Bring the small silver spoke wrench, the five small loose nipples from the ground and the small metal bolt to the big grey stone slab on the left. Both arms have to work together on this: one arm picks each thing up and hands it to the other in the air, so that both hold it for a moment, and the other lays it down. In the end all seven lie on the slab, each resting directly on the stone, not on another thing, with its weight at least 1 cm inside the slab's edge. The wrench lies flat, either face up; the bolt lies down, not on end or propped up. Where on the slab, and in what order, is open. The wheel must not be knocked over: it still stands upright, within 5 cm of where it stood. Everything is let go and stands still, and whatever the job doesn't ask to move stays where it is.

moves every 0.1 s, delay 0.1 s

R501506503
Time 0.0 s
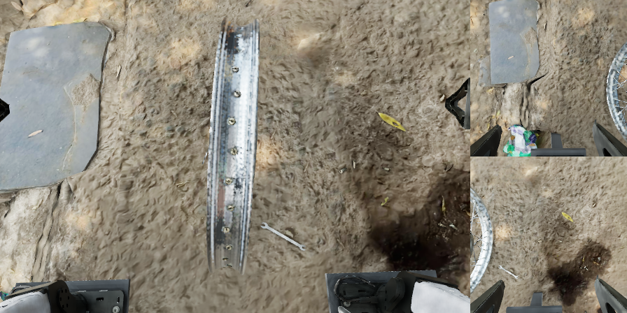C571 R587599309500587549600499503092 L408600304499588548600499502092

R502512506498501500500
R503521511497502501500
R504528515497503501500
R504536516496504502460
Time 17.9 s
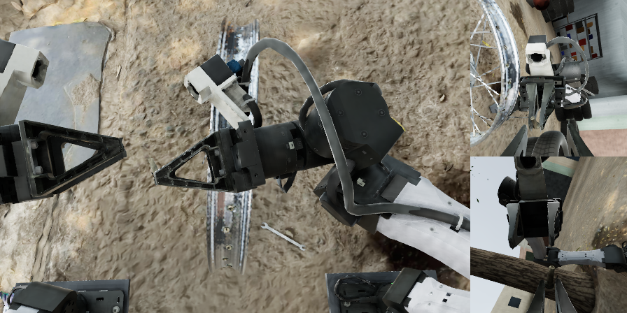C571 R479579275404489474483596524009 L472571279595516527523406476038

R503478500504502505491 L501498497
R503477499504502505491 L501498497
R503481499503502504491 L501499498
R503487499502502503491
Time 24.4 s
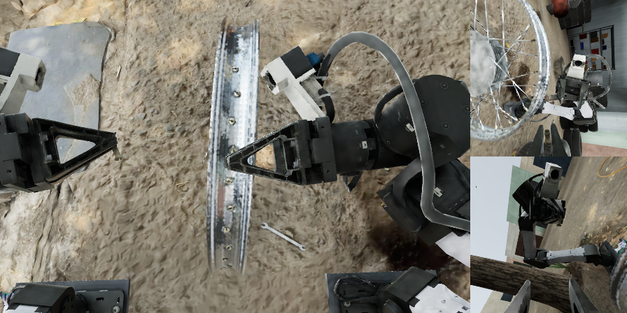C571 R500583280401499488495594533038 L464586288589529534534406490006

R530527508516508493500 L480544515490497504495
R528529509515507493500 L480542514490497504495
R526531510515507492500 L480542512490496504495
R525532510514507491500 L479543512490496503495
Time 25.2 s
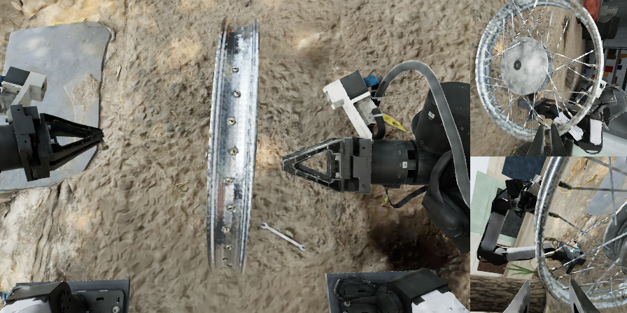C571 R519605287403522509524587543038 L449611299582545535541411519006

R523534516510505488500 L476545510487497505495
R524535517510505487500 L476545509486497506495
R524536518509505487500 L475544509487498506495
R525535517509504487500 L475542509488499507495
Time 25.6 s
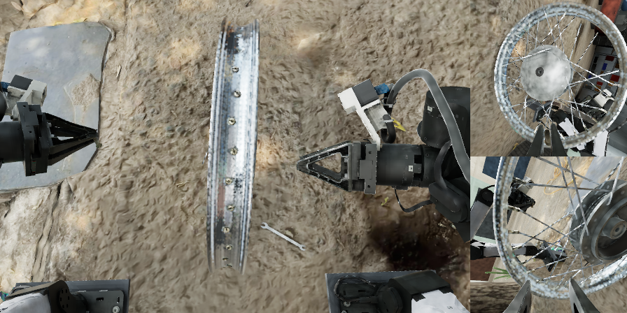C571 R526615292407533516537582544038 L441624304579554531544417533006

R526537516508503486500 L475540510488499507495
R527538515507502485500 L475537511489500508495
R527537514507501484500 L474535512490500508495
R528536513507500484500 L473536511490500508495
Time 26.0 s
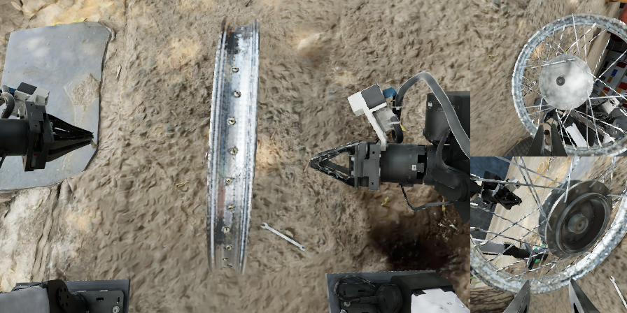C571 R534625295413544520548576544038 L435634308575561525549423542006

R529535513507499484500 L473536510490500508495
R530534513506497484500 L474536510490501508495
R530533512506496484500 L474537510490501508495
R531531513507494483500 L474537509489501508495
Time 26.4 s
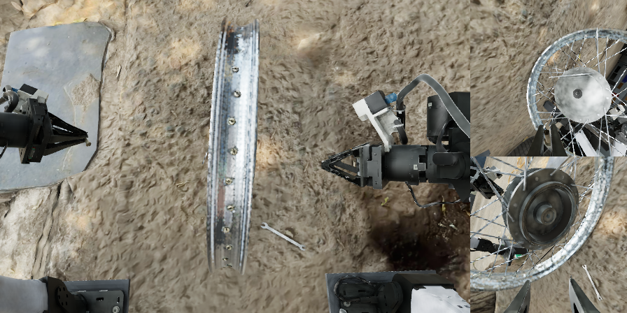C571 R543639298421558519560567544038 L426647314570570517555433550006

R531527514508493483500 L473538508489501508495
R532526515508492483500 L473538508490501508495
R533525517509491482500 L473538507490501509495
R534525516508490482500 L473538507490502509495
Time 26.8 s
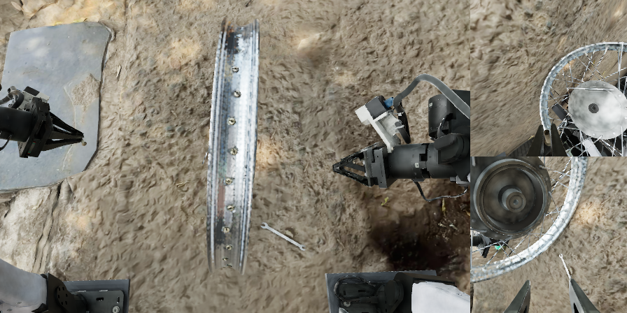C571 R551647301429568517566557548038 L419657317565575510559441555006

R534525516507489482500 L473539507491502509495
R535525516507488482500 L473540507491501509495
R536526515506488483500 L472540506491501510495
R536526515506487483500 L472539507492500510495
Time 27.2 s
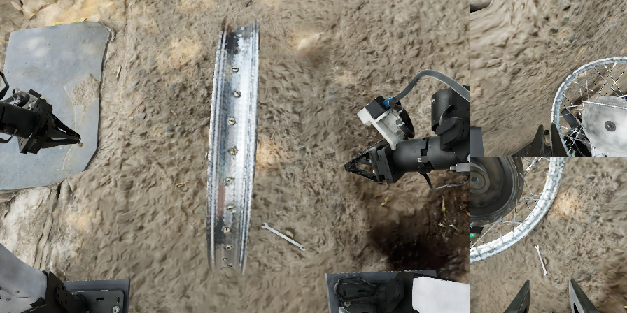C571 R561657305440579513570544557038 L412669321559581503565451558006

R537526515505487483500 L471539507492500510495
R537525517506486483500 L471539507491499510495
R538525517505487483500 L471540507491499511495
R538526516505486483500 L471540506492498511495
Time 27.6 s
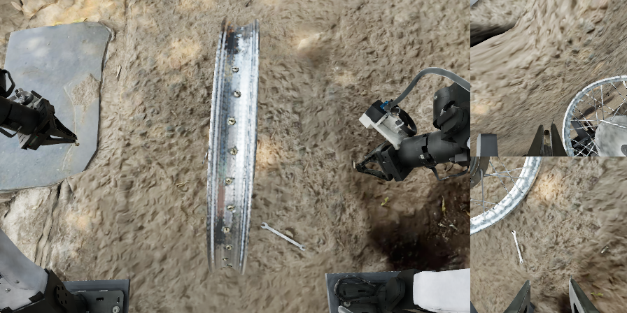C571 R571666308451587509568532566038 L404680326551586498570460559006

R538526515504486483500 L470539506492497512495
R539526515503486483500 L469539505491496512495
R539526515502487483500 L469539506491495512495
R539527515501487484500 L469539505492495512495
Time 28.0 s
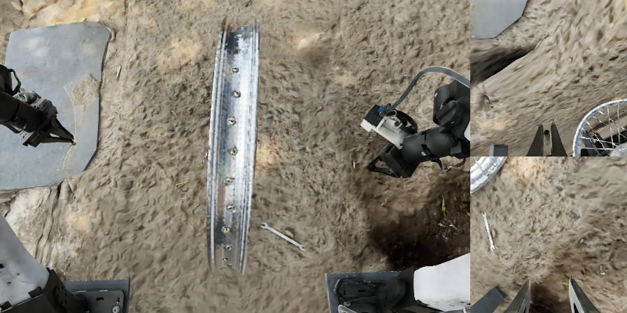C571 R581675312464593506564520575038 L396692331541591495574470561006

R539528513501487484500 L469539505493494512495
R539528512500487484500 L468539505493494513495
R538528511499487485500 L468539505493493513495
R538529511499487485500 L469539505493493513495
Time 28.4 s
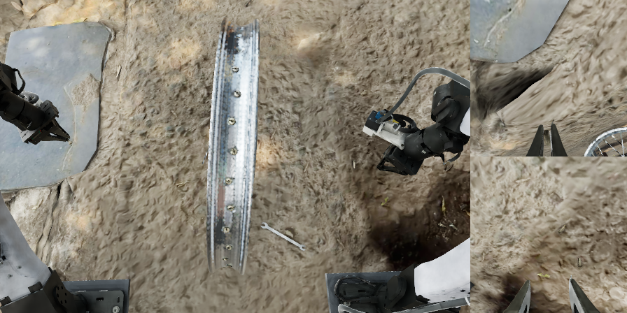C571 R590685315478597503557511582038 L387703336530595494575480563006

R537531510499488486500 L469539504494492513495
R535532507498488486500 L469540504494492513495
R532534505497489488500 L470541502495491513495
R528534503497490489500 L473541501495491512495
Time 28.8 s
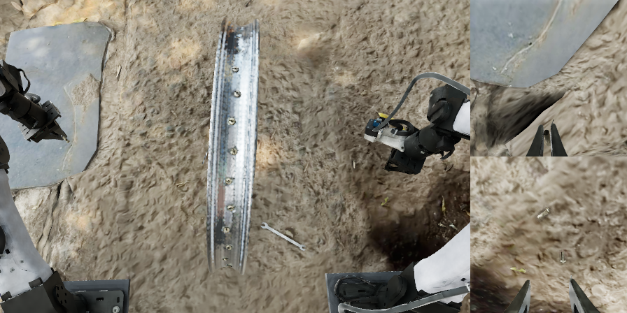C571 R599695318490600501548504587038 L379714341518598495573490567006

R522524502497493492500 L480531496495492509495
R516521501497495494500 L484528494495493507495
R514520503499496496500 L485525495496494506495
R512521503499497497500 L486526496497495506495
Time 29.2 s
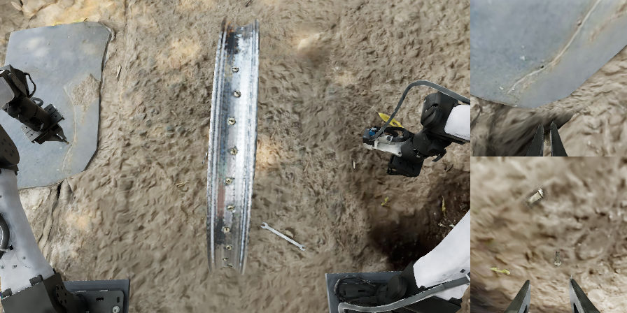C571 R603704318496600499543503590038 L374722344511599495571496570006

R510519500498498497500 L488525493496495505495
R509514501499498498500 L491520490496495504495
R508511502 L492518490496496503495
R507511501 L493516490496496502495
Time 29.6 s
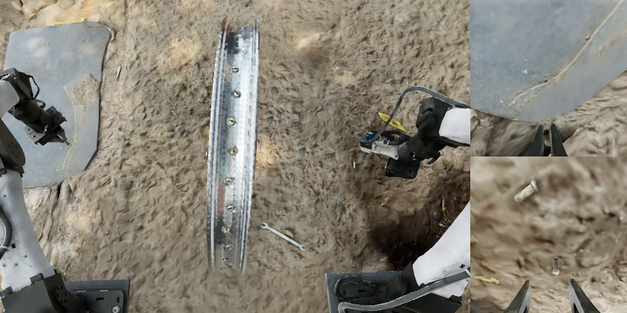C571 R604708318498600498542502591038 L373726344508600496570497571006

R507512500 L494519489496496502495
R506512499 L495519488496496501495
R506512499 L495519489496496502495
R506511499 L495517490496496502495
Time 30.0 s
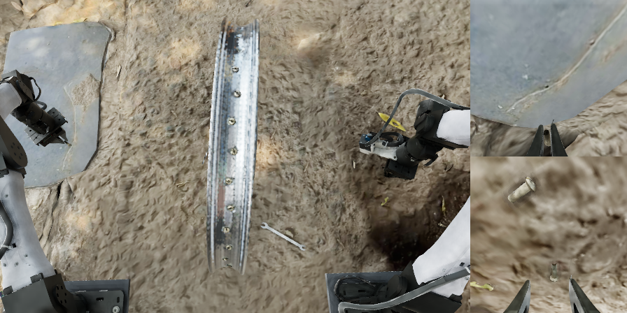C571 R604711318498600499542502591038 L373730344508600495570498572006

R506509499 L495514490496496502495
R506507499 L496511490497497501495
R506505500 L496509491497497501495
R506504500 L496509490496497501495
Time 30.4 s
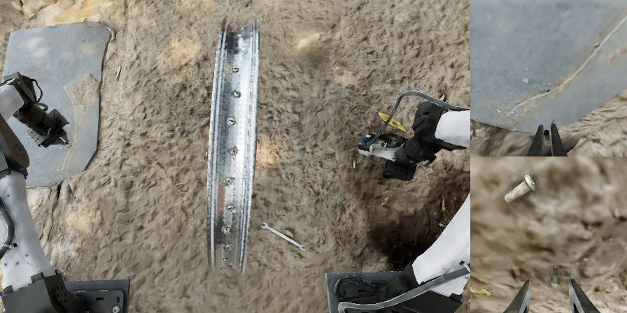C571 R604712318498600498542502591038 L372731344507600496570498572006

R506504500 L497509489496497501495
R506504500 L497509489496497501495
R505503500 L498508488496497500495
R503501501 L499507490497498500495
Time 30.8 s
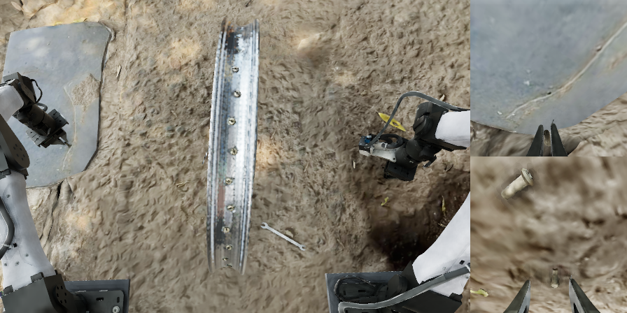C571 R606713318498600498542503591038 L371732343506600495568500573006

L500504493
L502502495
L503502496
L502500498
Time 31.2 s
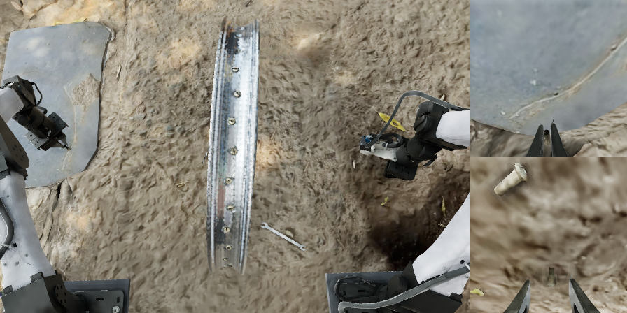C571 R606713318499600498541502591038 L371733342506600493567501574006

L502500499
hold
L500498502
L500498502
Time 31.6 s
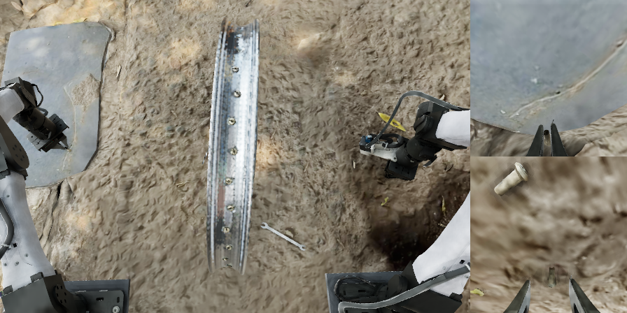C571 R606713318499600498541502591038 L371733341507599492567501574006

L500498502
L500498502
L500498503
L500498502
L499498503
L499498503
R502501500 L499503503
R505502501 L499508503
R505502500 L499513503
R502501500 L499518503
L500520501
L500518501
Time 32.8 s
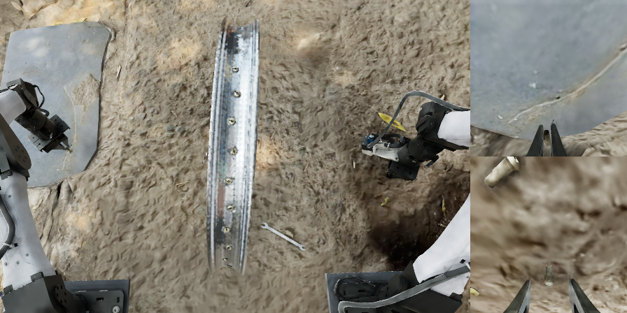C571 R607713319499600498542502591038 L371737341507599492567501574006

L499513502
L499509503
R499504500499499500492 L499506503
R499507500499500500492 L499505503
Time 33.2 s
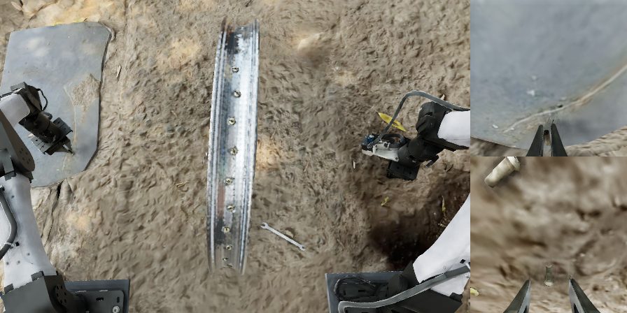C571 R607714319498600498542503591033 L371739341507599492567501574006

R499508500500500500495 L499505503500500500521
R499506499 L499506502500500500521
R499506499 L500506501500500500515
R499506499 L501505498
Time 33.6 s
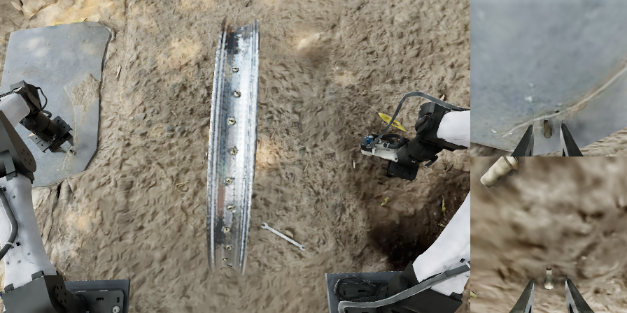C571 R607714319498600497542503591030 L371740342506600494567501574025

R499506499500500500469 L500498499
R499506499500500500469 L499491502
R498505498499500500491 L498482504
R498505497499500500491 L497475508
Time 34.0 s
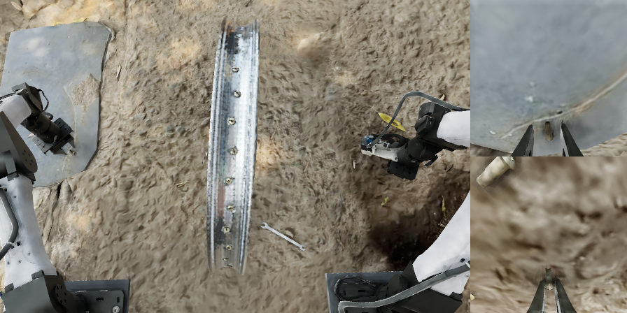C571 R608714319499600498542503591009 L372740341507599491567502574025

R496494497499501501491 L496465510
R494484497499501502491 L496456513504501501500
R482466494500504506491 L503438511505503497500
R471449493501508511491 L512425507506505493500
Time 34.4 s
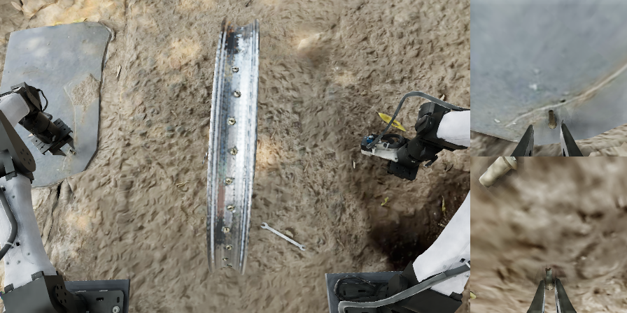C571 R606713316497600494542507590009 L372735339509599488567503574025

R460435497504513514491 L522420502507508488500
R450433499506515517491 L531421498508510484500
R441437494504517520491 L539426493509510482500
R437441489503519522491 L544429491511510481500
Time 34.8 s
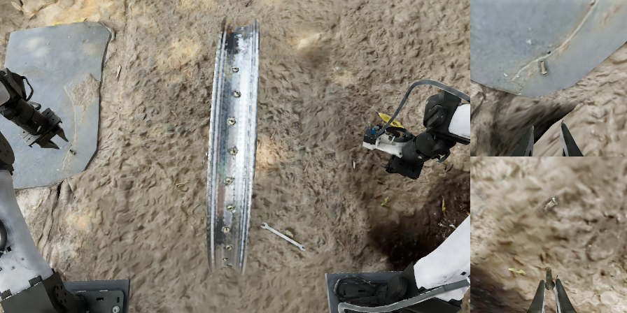C571 R595695314483599496551512585009 L379714336521597491571491570025

R436442487502520523491 L547429490512509481500
R435442486501520524491 L548428490513509481500
R435441485500520525491 L549427490514508482500
R435441484499520525491 L549428488514508482500
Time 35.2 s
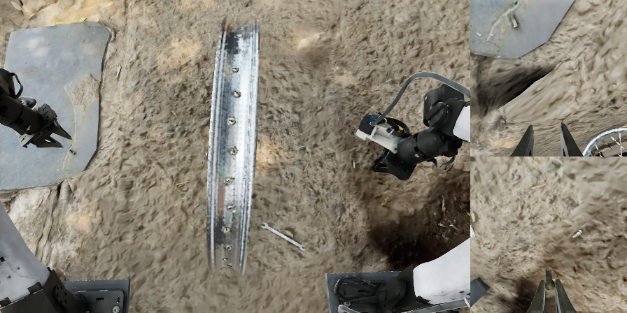C571 R576676309462593502563524574009 L394693330539592497572472563025

R435441483499519525491 L549428487514507483500
R435441482498519525491 L549430485515506483500
R437440479497517525491 L550430483516505484500
R438439477496516526491 L550431481516504484500
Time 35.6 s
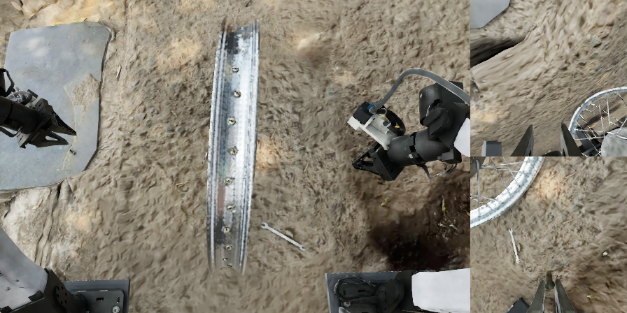C571 R561661306448585510567534566009 L405677325550586504570457557025

R440439476496513526491 L550431480516503484500
R441439474496511526491 L550432479516503484500
R444439471495508527491 L549434477516503484500
R446439469494507527491 L549434475516503484500
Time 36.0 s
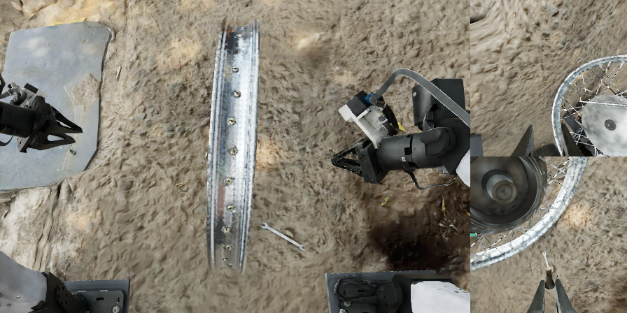C571 R544643302432572517565546561009 L418658319561578514564441549025

R449438468494504527491 L549435474517503484500
R452439464492502527491 L549435473517503484500
R456439462490499527491 L548435472517503484500
R458439460489497526491 L547435471516503483500
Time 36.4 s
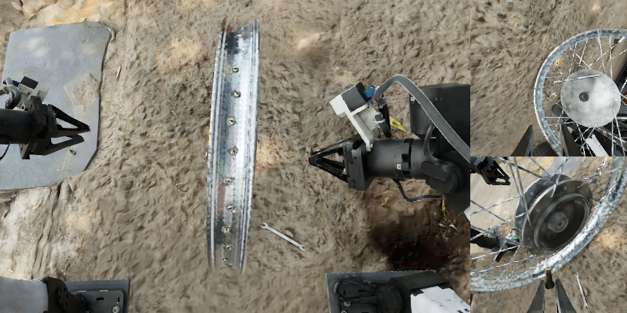C571 R529623295418553521553558562009 L431639312570567525558427535025

R461439459488494526491 L545435470516503483500
R463437458487492526491 L544435469516504483500
R466438459484490525491 L542435468515505483500
R468439459482488524491 L539435468515506484500
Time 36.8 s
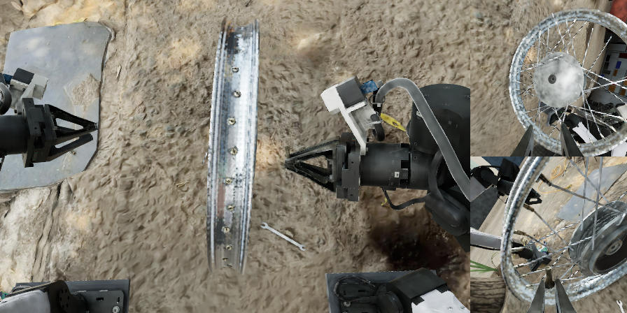C571 R514602286404526512528572563009 L445617304579551534549414516025

R469443464479486522491 L537435468515508485500
R470445467478485520491 L536435467514509486500
R473457473477485515491 L531439469513508488500
R477466479478486511491 L527443470513508489500
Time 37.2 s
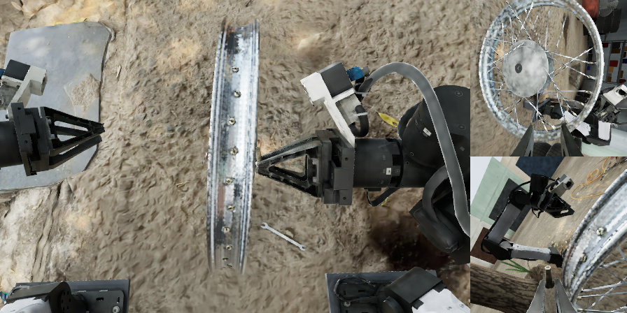C571 R503588281400507498504582557009 L454602297585540535542409502025

R479470482480487509491 L524449470511508491500
R487476484485490506491 L518463477508506493500
R486478485487491505491 L518464476508506493500
R484478486489490506491 L519462473508507493500
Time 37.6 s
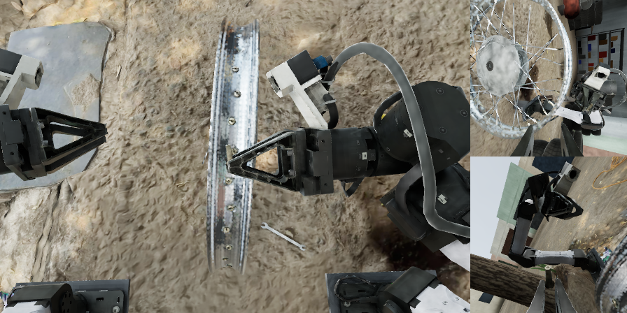C571 R496582279401496487491590543009 L460590291589531533536407491025

R479477487490489506491 L522458468509508493500
R486483488490492503491 L517465473508506494500
R487484488492493503491 L517469475506505495500
R487481488494494504491 L517473478504505495500
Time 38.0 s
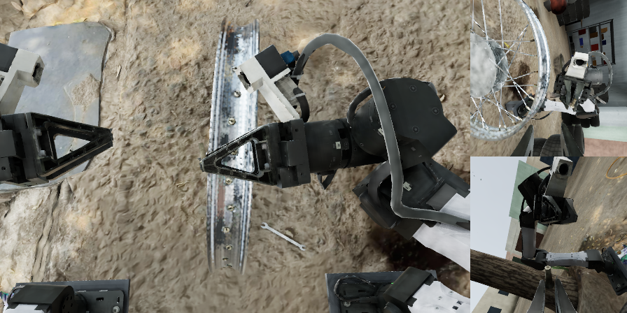C571 R490580278402492481486592535009 L466581286592525530531407482025

R486482489495494504491 L517475480505504496500
R488484490495496503491 L514477481504502496500
R491484491496497503491 L511480483504501497500
R494483492498498503491 L507483486503500497500
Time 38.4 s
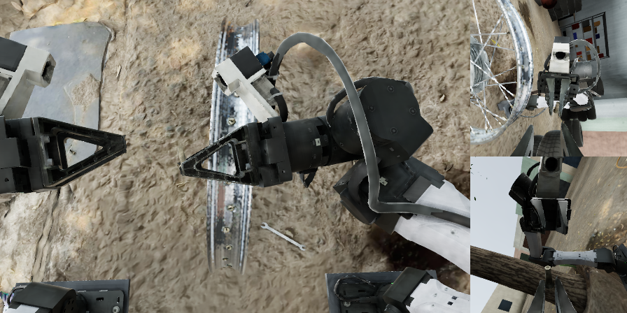C571 R484579277404489476482594529009 L472576281594521526527406477025

R494483493499499503491 L506486489503500497500
R494483493500500503491 L506487491503500497500
R494483492500500503491 L506489491503500497500
R494483492500500503491 L506491491503500498500
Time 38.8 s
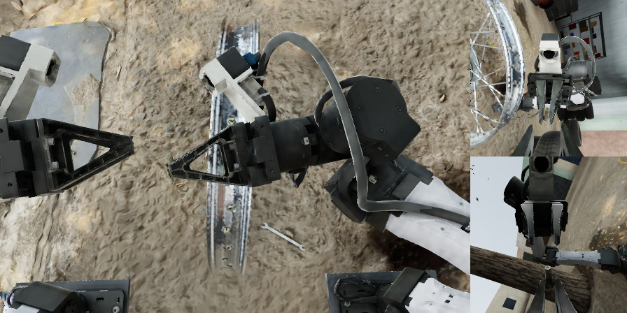C571 R482578276404488475481594528009 L474573281595519527525406476025

R494483493500500503491 L506493491502500498500
R494484493 L506494492502500498500
R497485494 L503495493502500498500
R500486494 L500498493
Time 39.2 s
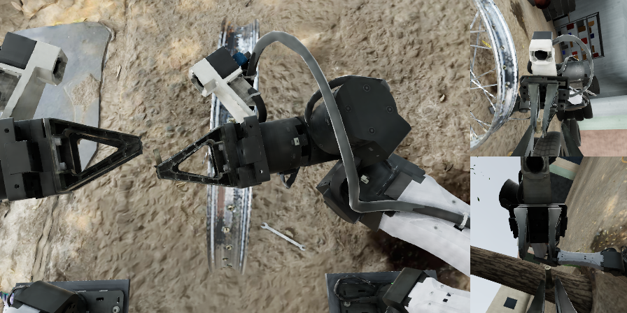C571 R479577276404488475481594527009 L476572280595517527524406476025

R501486495 L499499493
R502486494 L499499493
R502486494 L499499493
R502487494 L499499493
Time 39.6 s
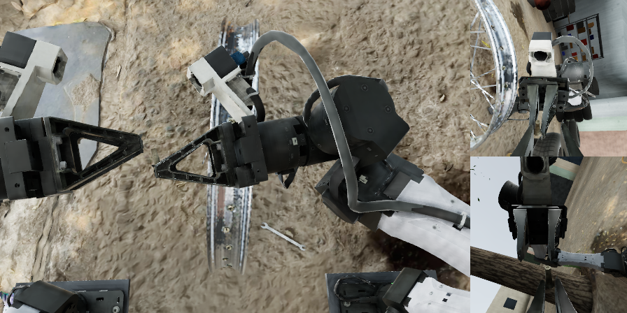C571 R479577276404488475481594528009 L476571280595517527524406476025

R502488494 L500500494
R503491495 L500501496
R504492496 L500502499
R503494497
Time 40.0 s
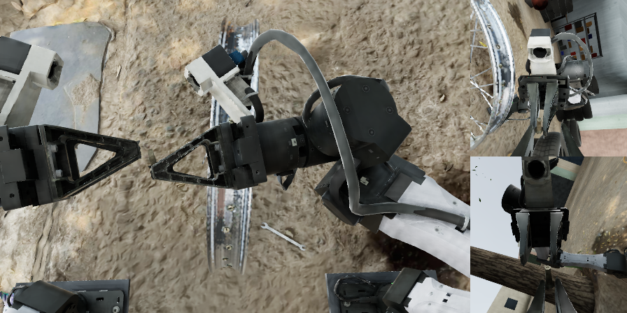C571 R479575275404487475480594527009 L476571279595516527523406474025

R502496498
hold
hold
hold
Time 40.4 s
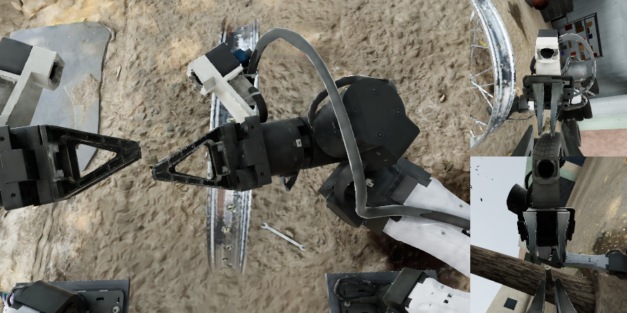C571 R480574275404486475479594528009 L476571279595516527523406474025

L504501501
L507502502
L508502503
L508503505
L508504506
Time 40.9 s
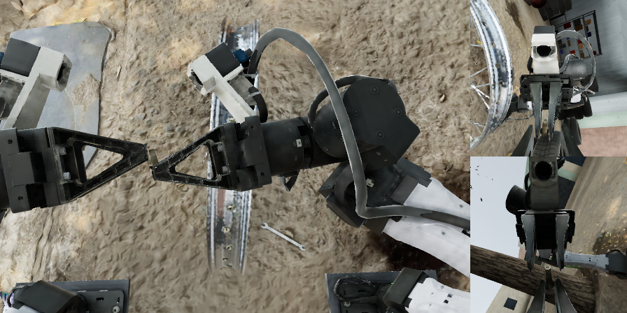C571 R480574275404486475479594528009 L479571278596515525522407472025

L508504507
L506504507
L503503506
L502503506
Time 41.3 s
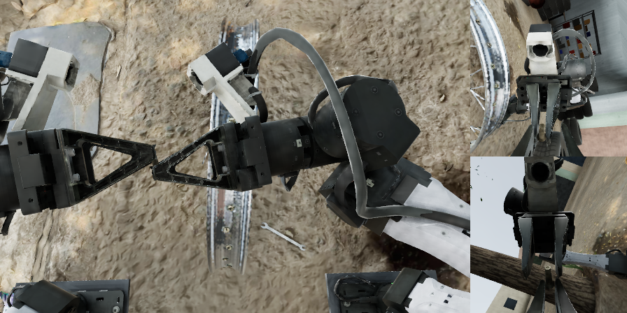C571 R480574275404486475479594528009 L480571278595515526522407472025

L501503505
L501502504
L501502504
L501502503
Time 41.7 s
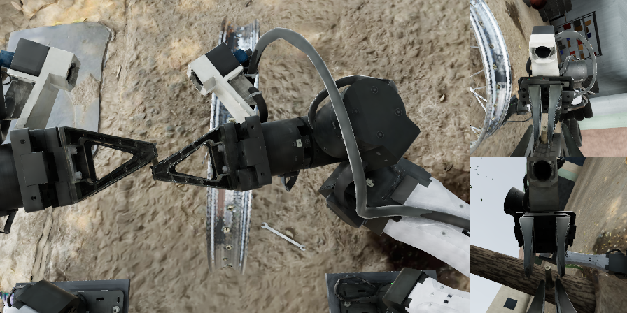C571 R480574275404486475479594528009 L480571279595515527522406473025

L501501502
hold
hold
hold
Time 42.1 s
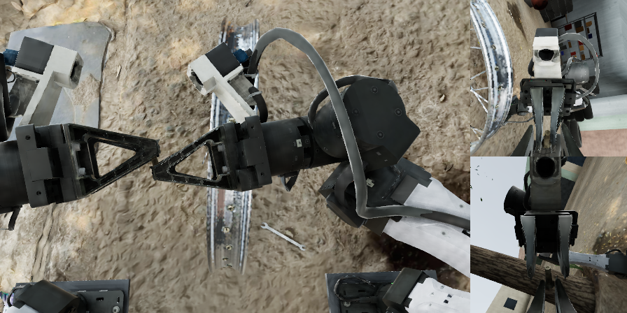C571 R480574275404486475479594528009 L480572280595516527523406473025

hold
hold
hold
hold
hold
